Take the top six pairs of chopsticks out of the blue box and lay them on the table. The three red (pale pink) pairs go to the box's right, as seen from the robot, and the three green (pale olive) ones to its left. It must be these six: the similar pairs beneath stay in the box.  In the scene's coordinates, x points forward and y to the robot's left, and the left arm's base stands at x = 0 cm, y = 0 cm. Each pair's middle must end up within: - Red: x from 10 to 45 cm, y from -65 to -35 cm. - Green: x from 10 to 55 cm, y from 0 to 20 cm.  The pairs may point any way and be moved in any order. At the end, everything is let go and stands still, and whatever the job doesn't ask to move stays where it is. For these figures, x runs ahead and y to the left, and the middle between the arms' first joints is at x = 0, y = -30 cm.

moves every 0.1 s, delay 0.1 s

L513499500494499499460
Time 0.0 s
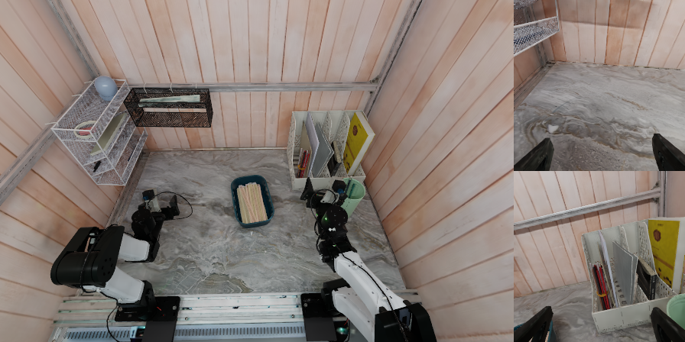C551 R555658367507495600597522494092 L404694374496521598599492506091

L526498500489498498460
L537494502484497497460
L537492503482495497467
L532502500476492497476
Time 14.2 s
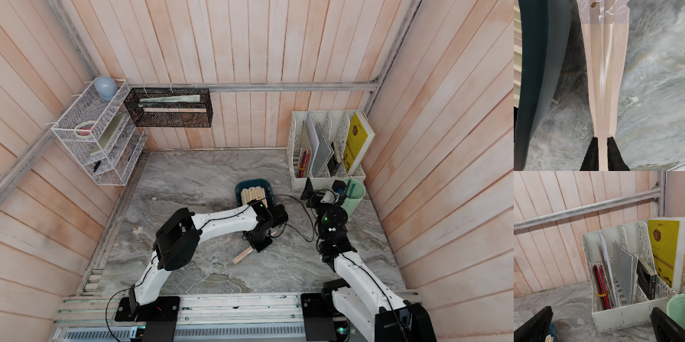C551 R555658367507495600597522494092 L497715331495600503558506419009

L537518512505501484500
L536518512505500484500
L537516513505500484500
L537514512505500484500
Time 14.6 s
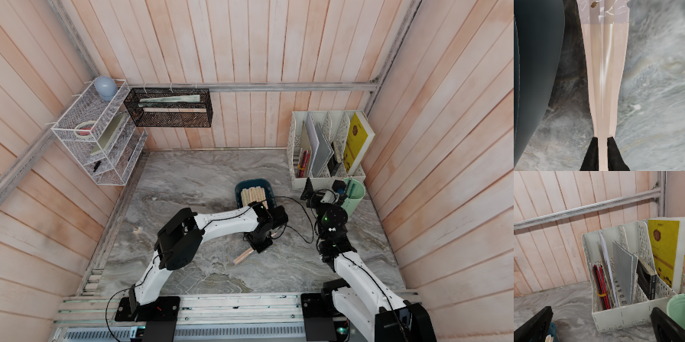C551 R555658367507495600597522494092 L498718331495600503558506419009

L536511512505500484500
L536509512505500484500
L535509512505501484500
L535509512505501484500
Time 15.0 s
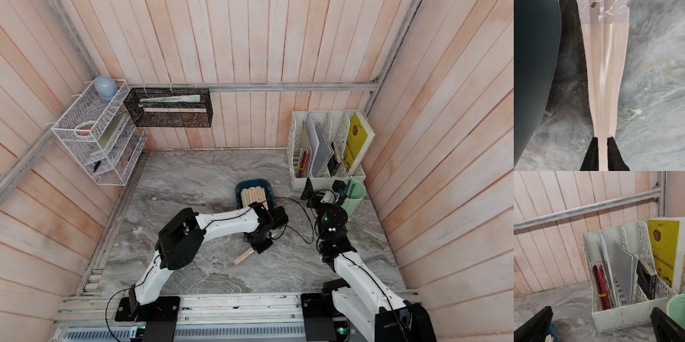C551 R555658367507495600597522494092 L498719331495600503558505419009

L534507512505500484500
L533505512505500485513
L532504512505500486513
L530501513505500487509
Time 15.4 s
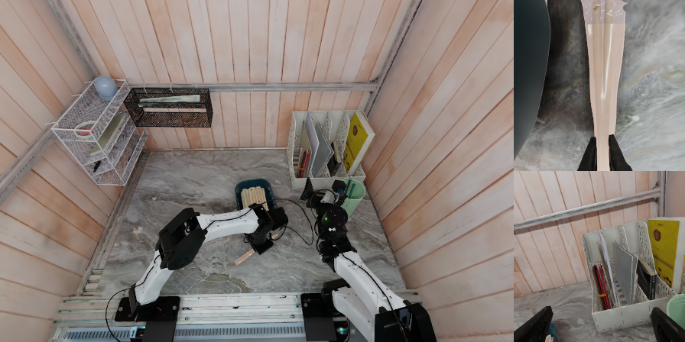C551 R555658367507495600597522494092 L500721331498600502558503418016

L525496513506500488500
L522495512506500490500
L522495512506500490500
L522495512506500490500
L522495512506500490500
L522495512506500490500
L522495512506500490500
L522495511506500490500
L522495511506500490500
L522495512506500490500
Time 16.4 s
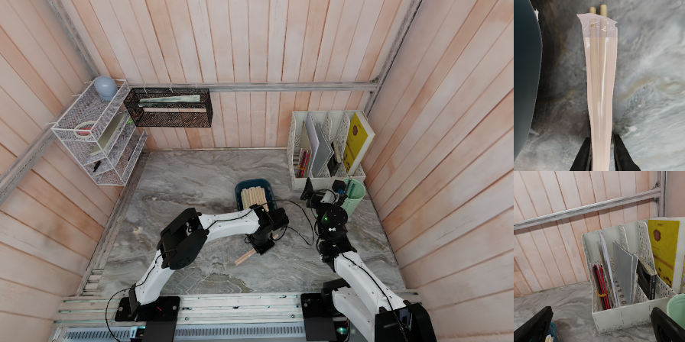C551 R555658367507495600597522494092 L501722331500600502558502418020

L516495509504500492500
L509496507503499496500
L503496504
L499497502
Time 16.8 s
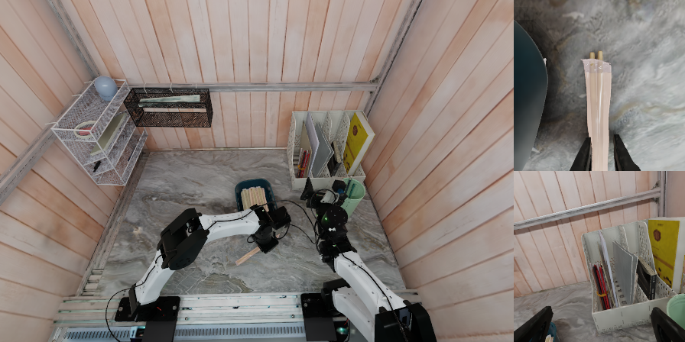C551 R555658367507495600597522494092 L506722334508599506558500418020

L498497501
L498497501
L499497501
L499497501
L499497501
L500497501
L500497501
L501497501
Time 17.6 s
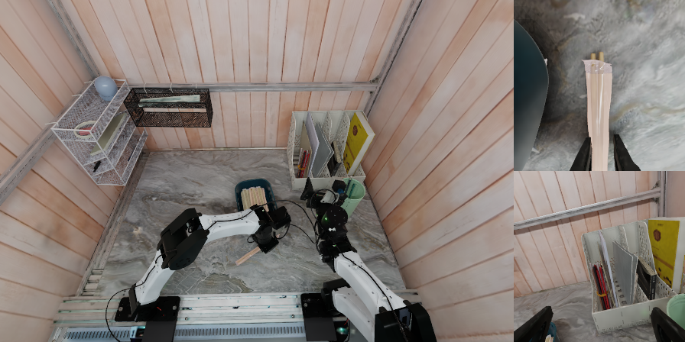C551 R555658367507495600597522494092 L506722334508599506558500419020

L501497502
L501497502
L501498501
hold
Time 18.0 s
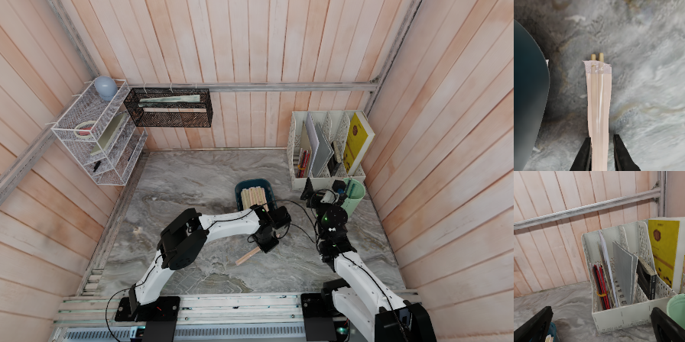C551 R555658367507495600597522494092 L507721334508599506558500419020

hold
L500486501500498499500
L500473501500497499500
L500462501500489499500
L500456500500482499500
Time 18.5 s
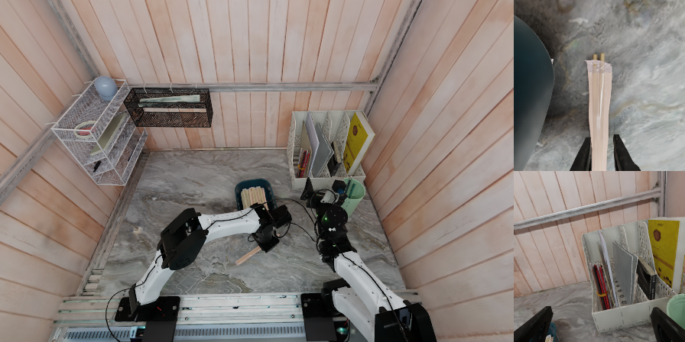C551 R555658367507495600597522494092 L507719334508599506560500420020

L496455501500476499500
L493457501500473500500
L488462506499472501500
L486466511499471502500
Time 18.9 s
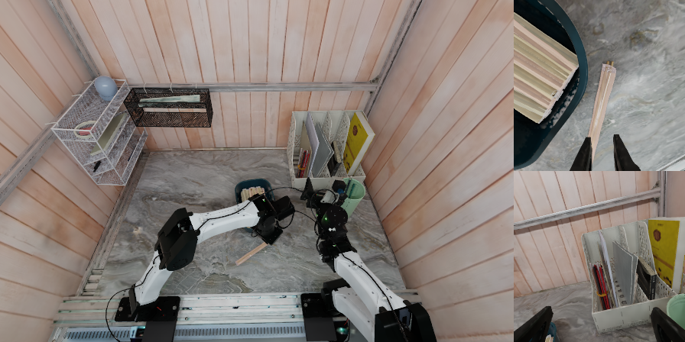C551 R555658367507495600597522494092 L508706336509599509575499434020

L483476520499471502540
L479487527499471503540
L475500532498470504540
L475509533497470505523
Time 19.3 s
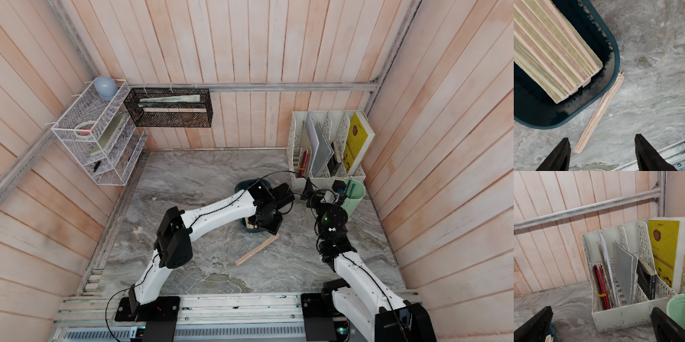C551 R555658367507495600597522494092 L507694342510599513590497457064

L478515532496471505514
L480517532496472505500
L481516531496472505500
L480514532497472504500
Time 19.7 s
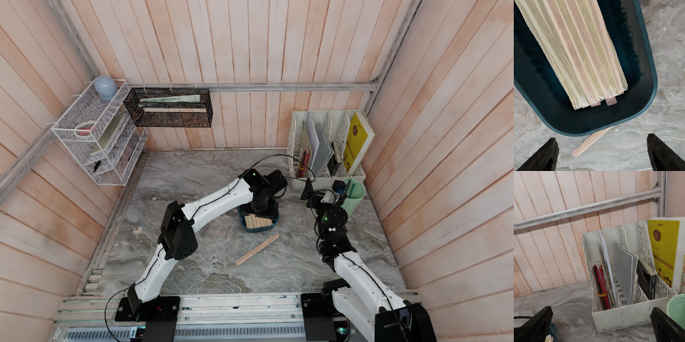C551 R555658367507495600597522494092 L502694353505599514599497485082

L480518531497474504500
L480522530496475505500
L482531530496483505500
L485537528496490505500
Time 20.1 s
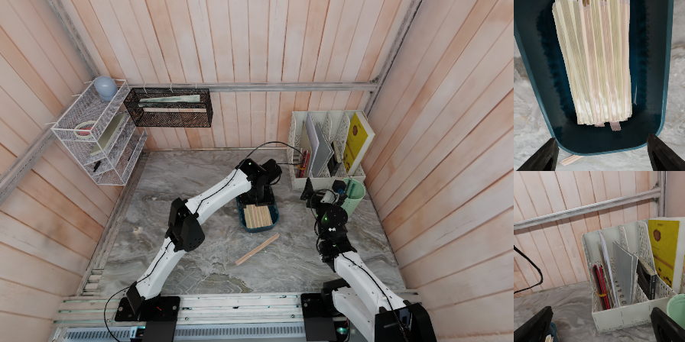C551 R555658367507495600597522494092 L498695364503599515599495510082

L486535517496495506500
L490532515497498505500
L493529513498500504500
L495527514499500503500
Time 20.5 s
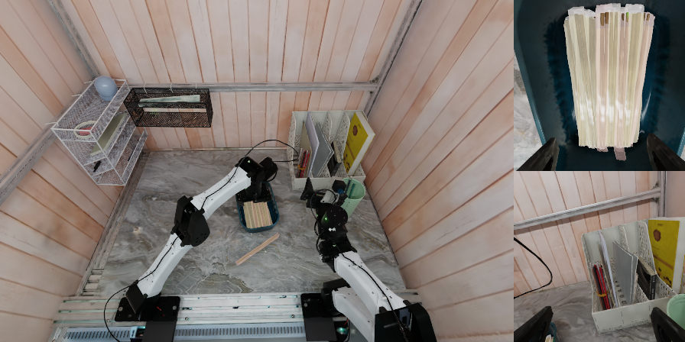C551 R555658367507495600597522494092 L495702371500599513599498517082

L494528514499501503500
L495525513499501503500
L496523511499501503500
L497522510499501503500
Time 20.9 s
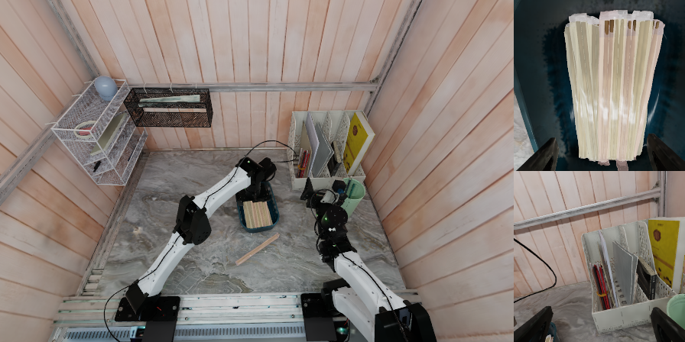C551 R555658367507495600597522494092 L495706374499599512598498518082

L496522509498502503500
L494522508498502503500
L492523507497501504500
L492522504497501504500
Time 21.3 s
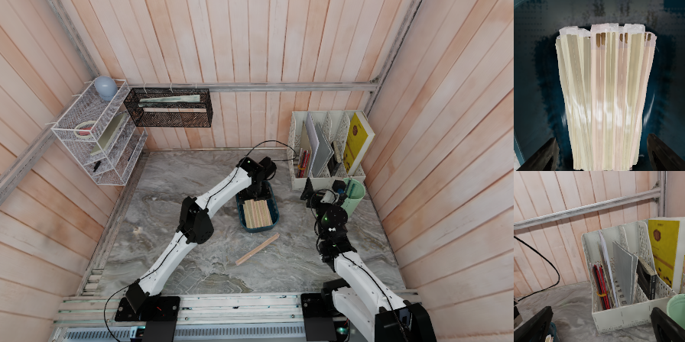C551 R555658367507495600597522494092 L496708376501599514598497518082

L493521503497501504500
L493520500497502504500
L494519500497502504500
L493519500497501504500
